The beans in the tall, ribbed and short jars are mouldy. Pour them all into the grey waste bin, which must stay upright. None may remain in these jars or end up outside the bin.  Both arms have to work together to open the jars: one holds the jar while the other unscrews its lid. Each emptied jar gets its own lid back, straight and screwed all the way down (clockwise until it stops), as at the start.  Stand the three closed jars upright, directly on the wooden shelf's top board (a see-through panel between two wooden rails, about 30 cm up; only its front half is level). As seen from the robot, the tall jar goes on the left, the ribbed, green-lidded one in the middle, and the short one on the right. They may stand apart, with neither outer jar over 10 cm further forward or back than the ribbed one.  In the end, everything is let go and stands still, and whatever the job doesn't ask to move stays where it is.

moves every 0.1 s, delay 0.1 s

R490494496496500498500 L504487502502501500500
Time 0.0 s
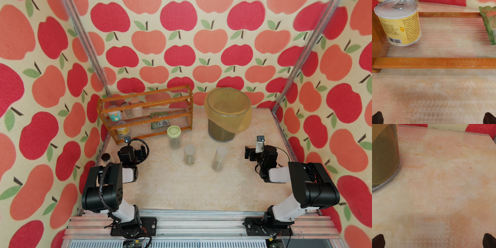C550 R600710380509545589599487497097 L424709380479544587597500523096

R480488493491500495500 L507473504503502501500
R470473480487500490500 L512451504507503502500
R468463470484501486500 L517432505510504502500
R475464455480502484500 L519426499510504502500
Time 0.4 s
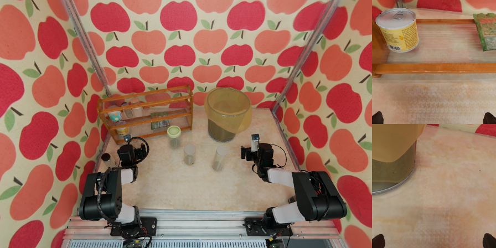C550 R588700377507549587598480504097 L427698380482539590598500520096

R483473444475502482500 L518430493508503502500
R490481439471500484500 L517438483505502502500
R491483437469496486500 L516443478504502502500
R493489448472495491500 L513452474503502501500
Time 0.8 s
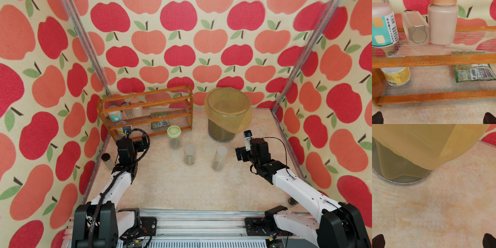C550 R579687366508560580595471512097 L433676378486528595599500515096

R493494457474495495500 L509458474502501501500
R492499465476495498500 L508465475502501501500
R493501474482496500500 L505477483
R488499479484495503500 L504476480501501500500
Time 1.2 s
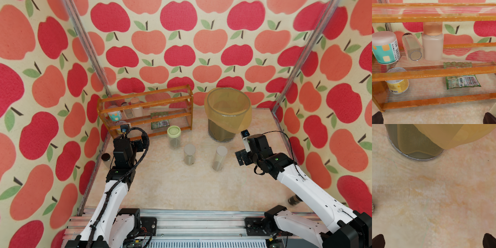C550 R575682356506575566592471525097 L437662370488522597599500512096

R485496482484495505500 L504473476502501500500
R479490485484494507500 L507464470505502500500
R483491488488495506500 L506468477505501500500
R478488486484494507500 L502481487
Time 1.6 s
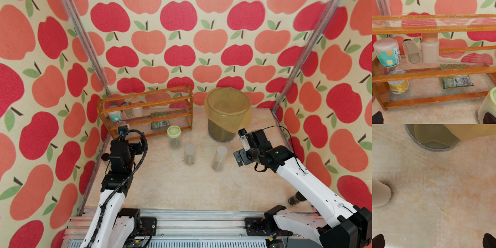C550 R571679353499583556592478533097 L439655363491519598600500510096

R471484485480493508500 L499492496
R475485488484494507500 L498498499
R473486489483493505500 L499495500
R473487489481493502500 L499492499
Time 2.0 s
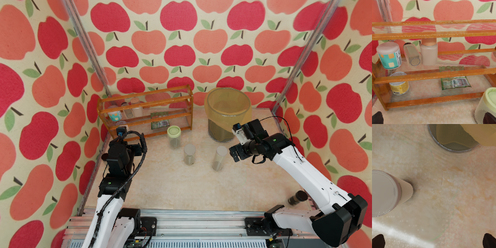C550 R563674352491589545591489540097 L440653360491519598600500509096

R470484495481493501500 L499491500
R473490497483494499500 L499491500
R480496493485495497500 L499490500
R485498493487495497500 L499490500
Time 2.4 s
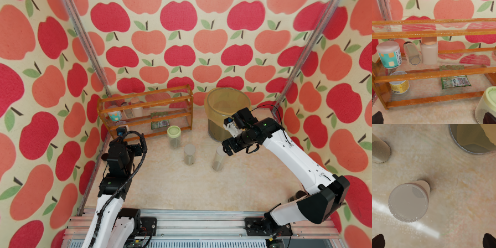C550 R553669355487594532588496548097 L440653360491520598600500509096

R488499494489496497500 L499490500
R491499494491497497500 L499490500
R492499494492497497500 L499490500
R492499494493497497500 L499491500
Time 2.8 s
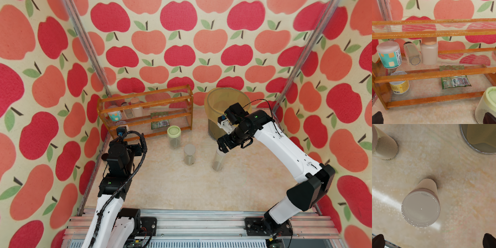C550 R549669356488596524586498551097 L440653360491519598600500510096

R493498495493497498500 L500493499
R493499496494497498500 L500496500
R494499496494497498500 L500498500
R496500494495498498500
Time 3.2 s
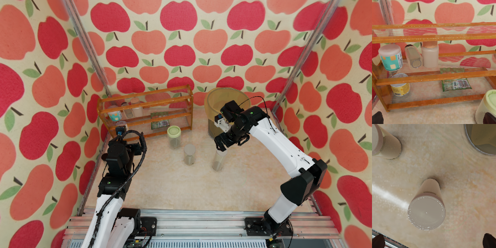C550 R546668358489597521585498552097 L439651360490518598599500510096

R498500493495498498500
R500500492496498498500
R500499494496499499500
R500500494497499499500
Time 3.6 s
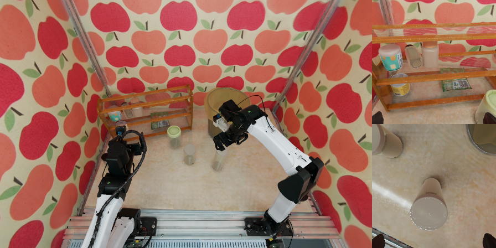C550 R546668358490598519585498553097 L439651360490518598599500510096

R499500494497499499500
R500500494497499499500
R500500494497499499500
R500500494497499499500
R500500495497499499500
R500500495497499499500
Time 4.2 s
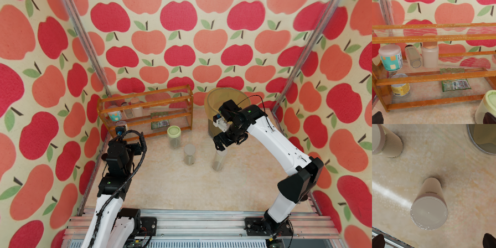C550 R546668357490598519585498553097 L439651360490518598599500510096

R499500495
R499501495
R499501496
R499501497
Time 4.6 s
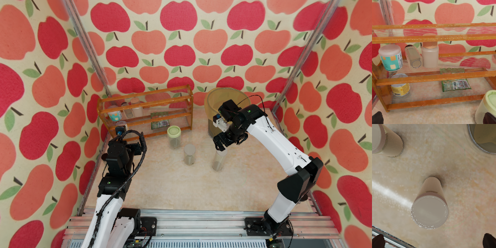C550 R545668357490598518585498553097 L439651360490518598599500510096

R500500497
R500501497
R500501497
R500500497
R500501497
R500500497
R499500497
R500501497
R500501497
R500501497
R499507496
R499513495
R498523495
R497524496
R496516498
R496509501503500503500
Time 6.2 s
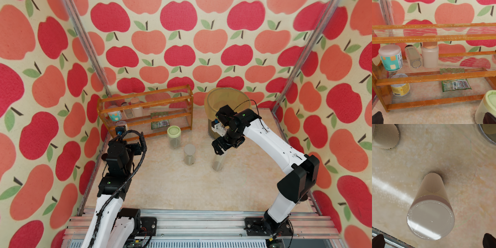C550 R546676356493599513584499554097 L439651360490518598599500510096

R496505502504500503500
R497504501503500503500
R497504500502500502500
R498502499
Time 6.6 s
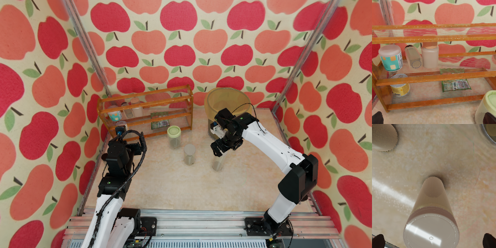C550 R545681357492599515584499554097 L439651360490518598599500510096

R498502499
R498504498
R499505498
R499504498
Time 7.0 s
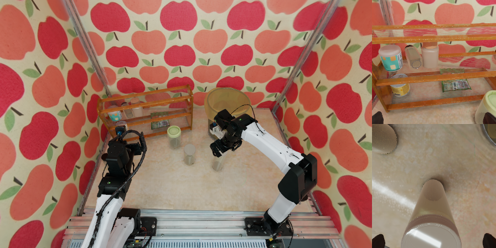C550 R544683357492599515584499554097 L439651360490518598599500510096

R499500498
R499498497
R500498496
R500498496
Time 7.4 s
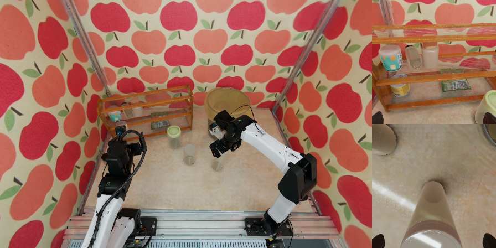C550 R544683358492598516584499554097 L439651360490518598599500510096

R501497496
R500497496
R500497496
R500497496
R501497496
R501497496
R501497496
R500497496
R501497496
R500497496
R500498496
R501498497
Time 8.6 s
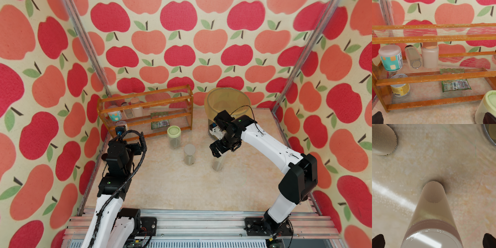C550 R544683358491598516584499554097 L439651360490518598599500510096

R501498497
R501498497
R501498497
R501498497
R501498497
R501498497
R501498497
R500499498
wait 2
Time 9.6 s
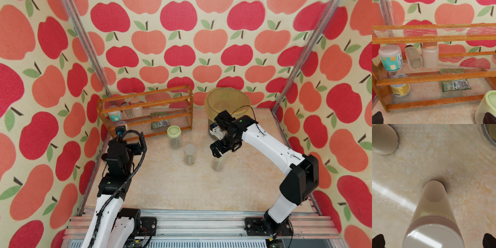C550 R544683357491598516584499554097 L439651360490518598599500510096

hold
R500501499500500500460
R500501499500500500460
R501501499500500500461
R500500500500500500481
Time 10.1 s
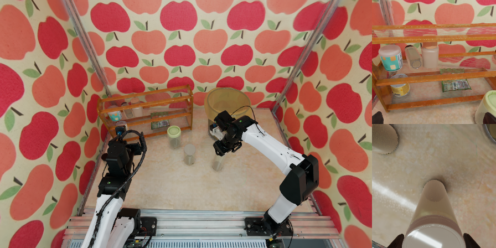C550 R544683357491598516584499554056 L439651360490518598599500510096

R500499501500500500485
R500499501500500500485
R500499501500500500485
hold
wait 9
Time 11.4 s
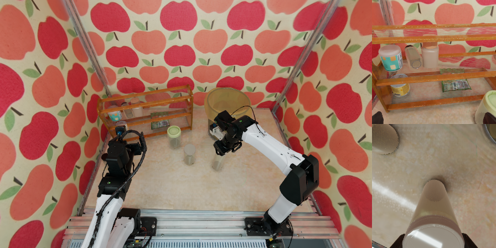C550 R544683357491598516584499554054 L439651360490518598599500510096

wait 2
R499488501
R499475502501500501490
R495465496504498504490 L506501498501503502500
R493464487506497506490 L512501497501506504500
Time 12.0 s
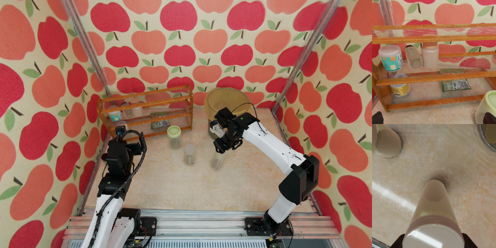C550 R543677358489598519584499554054 L439651360490518598599500510096

R493468481506497507490 L515503497501508505500
R489468474510495511490 L525508494501513510500
R485469472513494516490 L534511491501518513500
R484477470514494518490 L541516489501521516500
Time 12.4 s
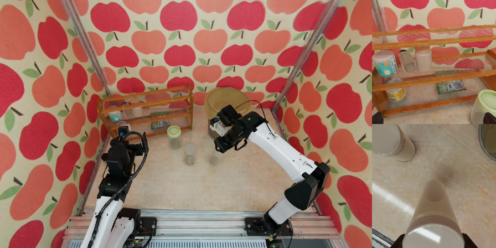C550 R541668353481595524582501558054 L444649359497514599600504503096

R481483472515494520490 L541516488502522517500
R477485472514494522490 L540516486504522518500
R474484471513494524490 L539518485504522518500
R478484483510496520490 L528515489503517514500
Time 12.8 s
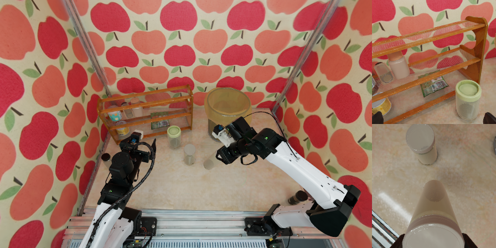C550 R538664340464587533576507564054 L457650354517510598597518482096

R471478491503501518490 L527513488504516513500
R463475497496505517490 L529514486505517513500
R466480499494504514490 L526514487504515511500
R464478508499504518490 L528515486505516512500
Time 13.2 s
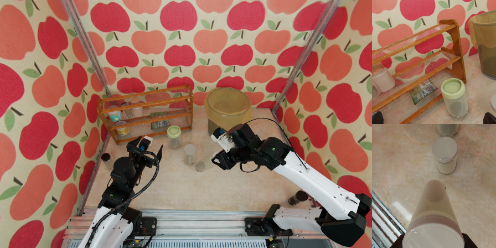C550 R529659334450581532574519565054 L466652349534507594588532466096

R464479518504505521490 L529515484506517513500
R468481518505503519490 L524514486505514511500
R466481521508502521490 L526514485507515512500
R464481523509501522490 L529514484508517513500
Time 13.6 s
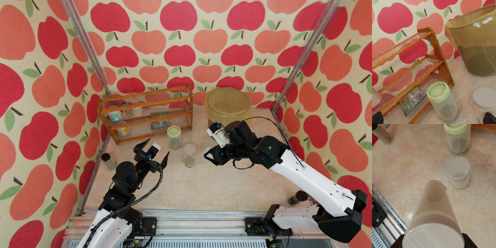C550 R523654337441573536573528562054 L473653345545504589581541457096

R471484519508501518490 L535515481510520514500
R478484514507501514490 L538514480512521514500
R486486509505500510490 L542511484514521513500
R490491506504500507490 L546509489514520513500
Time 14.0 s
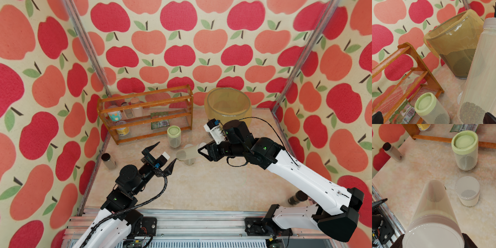C550 R517652342433563540570534563054 L485654339563501578564556447096

R492494504503500505490 L535508496511514510500
R493496504503500505490 L532508507508509507500
R493496504503500505490 L528505515506505504500
R493496504503500504490 L526505516504503502500
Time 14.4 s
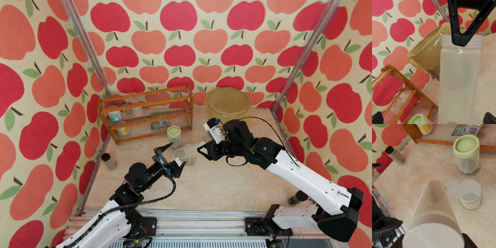C550 R516651342433562540569535563054 L495656340572501570553565445096

R494495504503500504490 L523502515503502501500
R494495504503500504490 L518493512505501499500
R494495504503500504490 L514488511506500497500
R494495503503500504490 L510491509505499498500
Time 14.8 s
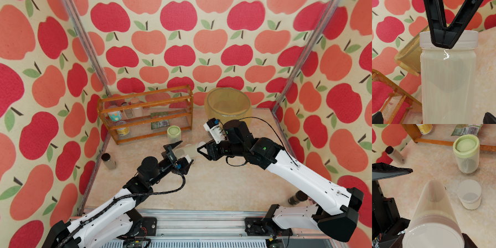C550 R516651342433562540570535563054 L503660345574505567548566442096

R494495504503500504490 L508496507503499499500
R494496503503500504490 L507498507
R495497503502500503490 L507499507
R495497502502500503490 L507501507
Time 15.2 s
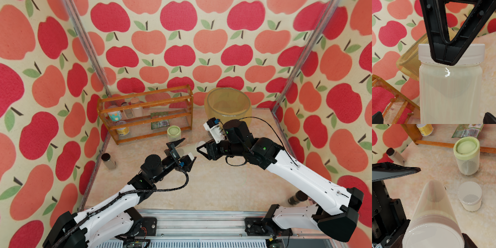C550 R516651342432561540569535563054 L505659347574502567549566444096

R495497502502499503490 L507501506
R495497502502499503490 L507501506
R495497502502499503490 L506501505
R496497502502500503490 L503501503
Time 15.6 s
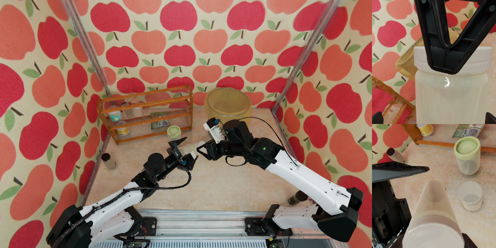C550 R516651342432561540569536563054 L508660349574502567549566444096

R496497503502500503490 L502500501
R497497502502500502490
R497497502
R497497502
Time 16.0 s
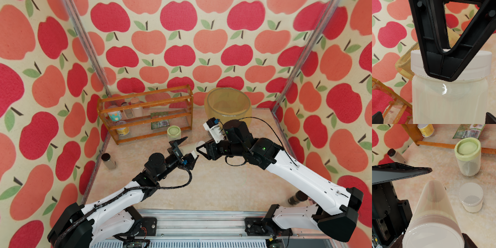C550 R515651342431560540569536563054 L508660349574501567550566444096

R497497502 L500502501
R497497502 L500502501
R497497502
R497497502 L500502501
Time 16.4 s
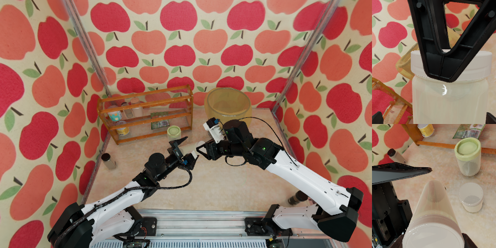C550 R515651342431560540569536563054 L508660349574501568550567445096

R498498501 L500502501
R498499501
hold
hold
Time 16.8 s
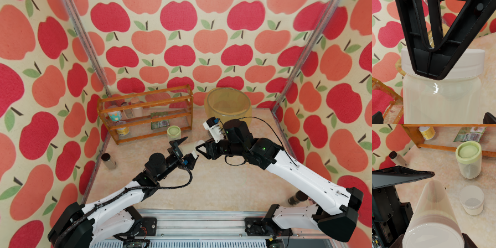C550 R515650343430559541568536564054 L508660349574502568549567445096

hold
hold
L500500500500500500460
L500500500500500500460
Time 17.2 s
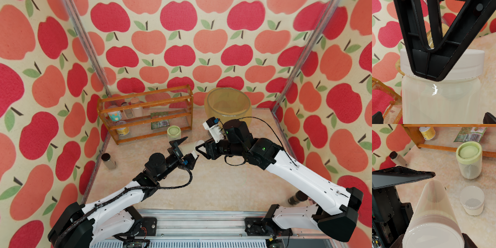C550 R514650343430559541568536564054 L508660349574502568549567445087

L500500500500500500460
R502503499 L500499500500499500479
R502504498 L499499500500499500483
R502504498 L499499501500499500483
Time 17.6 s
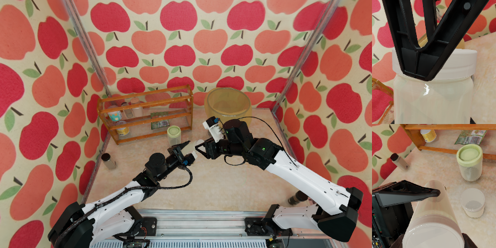C550 R514649343430557542568536564054 L508660349574502568549567444054

R502503498 L499499500500500500483
R502503498 L499499500
R502503498
R502503498
R502503498
R502503498
R502503498
R502503499
R502503499
R502503499
R502503499
R502502499
R502503499
R502503499
R502503499
R502503499
R502503499
R502502499
R502502499
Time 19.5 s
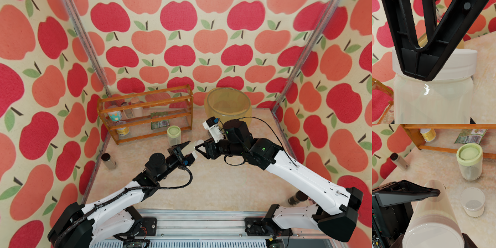C550 R514650343430558542568536564054 L508661349574502567549567444054

R502502499
R502502499
R502502500
R502502500
R501502499
R501502500
R501502500
R500501500505494497490 L500499500
R499500500511489495490
R499500500515483493490
R499501499517480493490
R499501499519478492490 L500500500
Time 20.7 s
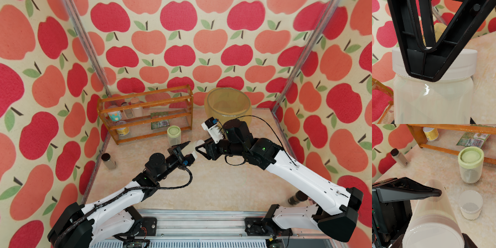C550 R514650343429558540563528572054 L508660349574502567549567444054

R499502499519477492490
R499502499520477492490 L500499500
R499502499519477492490
R498502500519477491490
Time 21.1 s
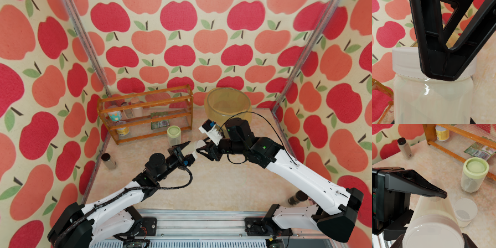C550 R514650342425556535547507588054 L509660349574502567548567444054

R498503500519477491490 L500499500500500500490
R498503500519477491490
R498501500519477492490 L500498500
R498501500519477492490 L500497499
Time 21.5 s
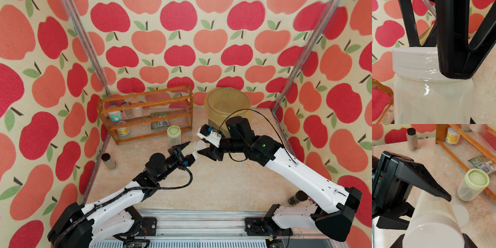C550 R514650342424557531530489595054 L509661349574503567548567444054

R498501500518477492490 L501496499
R499500500518477492490 L501496499501501499490
R499500499518477492490 L500495499
R499500499518477492490 L501495499
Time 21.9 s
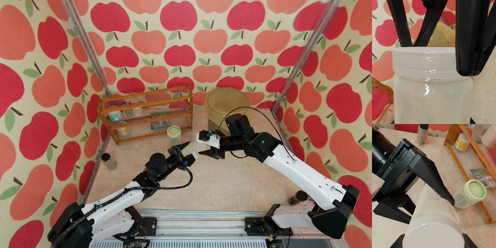C550 R515651342423558525509471595054 L508661349574504567548567444054

R499500499518477492490 L501495498
R500500499518477492490 L502495498
R500500499518477492490 L501495498
R501499499517478493490 L501495498
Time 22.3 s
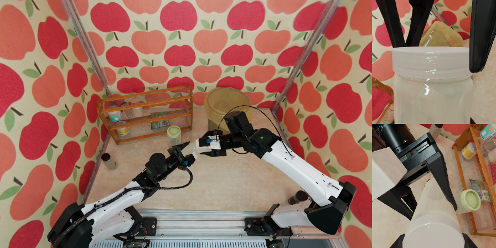C550 R515651342423561520487454588054 L508661349574504567548567444054

R503498498515479494490 L501495498
R506494497511484496490 L502496498
R509491496507489497490 L501496499
R513487494503493499490 L501496499
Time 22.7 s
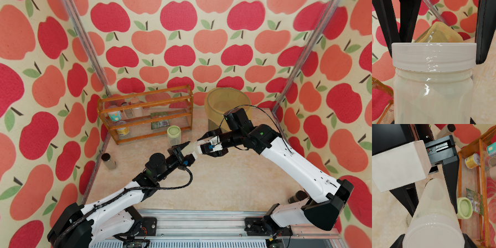C550 R515649342424563516470443577054 L508661349574503567548567444054

R516483493502495500490 L501496499
R521476491501496500490 L502484505503502501490
R525467488502496501490 L502472512505503504490
R524463483503495502490 L501468522506502509490
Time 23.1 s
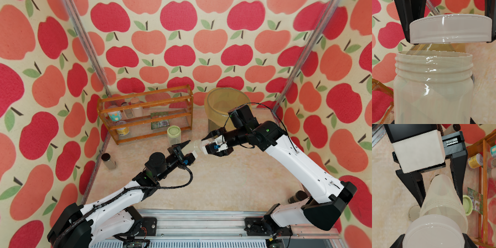C550 R520646341425565514465443575054 L508657350574501568549568446054

R523468479503495502490 L501477528505502515490
R519475478502495502490 L502494527502503519490
R516480475502495502490 L504511532500502523490
R513482473502495502490 L505519536500501524490
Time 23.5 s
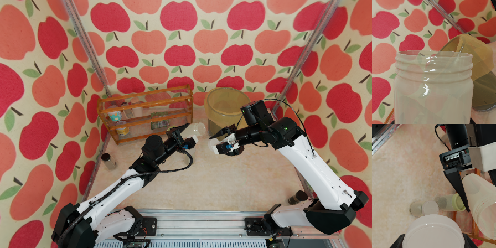C550 R528638335425565514463441572054 L507639361572498569544579456054

R511483473502495502490 L506523535500501523490
R506486481502496502490 L508520536500499520490
R502489489501497502490 L510514536501498517490
R499492495501497502490 L512508539502497515490
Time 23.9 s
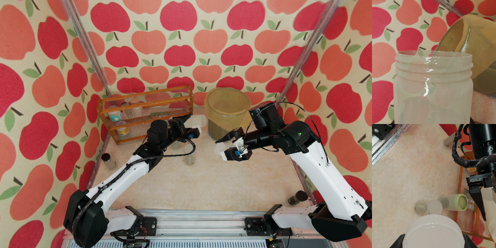C550 R531635330425565514462441571054 L509639371570507571532586460054

R498493497501498502490 L507511529501497511490
R497492498501498503490 L507511530501495510490
R497492499501498503490 L509509533501493509490
R497492499501498503490 L514504541502491509490
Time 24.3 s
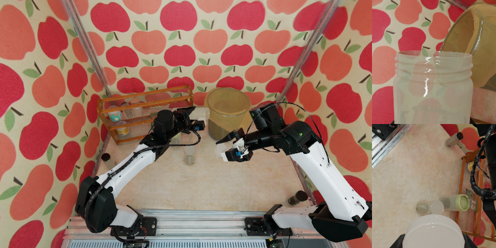C550 R531635329426565513461441571054 L513636381568508573526591466054

R497492499502498503490 L511508530501493508490
R497492499502498503490 L513509528501493507490
R497492499501498503490 L517509529501492507490
R497492499501498503490 L523504537502491507490
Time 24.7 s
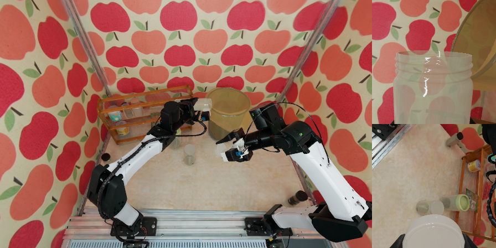C550 R531635329426565513461441571054 L516632391561506579524594474054

R497492499502498503490 L517510528500492506490
R497492499502498503490 L517513528500491507490
R497492499502498503490 L520513529501490508490
R497492499502498503490 L527509535503488509490
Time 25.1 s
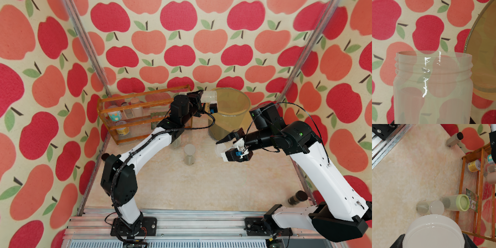C550 R531635329426565513461441571054 L522628400555502584524595482054

R497492499502498503490 L520516526501491509490
R497492499502498503490 L517521524500490512490
R497493499501498503490 L515521523500490514490
R497494500 L518518524501490514490
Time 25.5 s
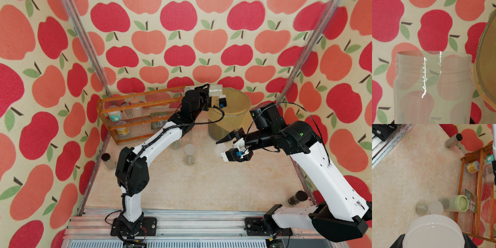C550 R531634329425565513461441570054 L529626408547499588520597490054

R498497500 L516523517499492513490
R499498501 L514528514498493516490
R499500502 L512528514498493518490
R499500502 L512526514498493519490
